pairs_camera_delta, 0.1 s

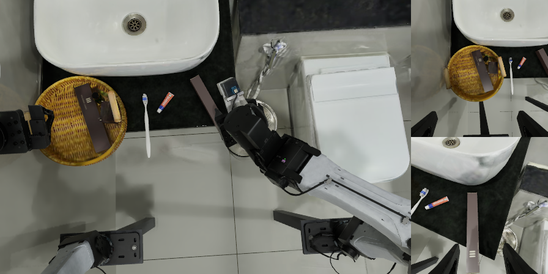R 53 -69 734, -34 -53 78, 89 -44 8, 53. L -319 -33 539, -1 -33 95, 100 -5 0, 95. Camera 837, 0 -18 -98

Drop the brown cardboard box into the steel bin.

R: position x=-9 y=-5 z=+16 rotation rx=+2.0 ry=-0.4 rz=-0.9 grip=-1
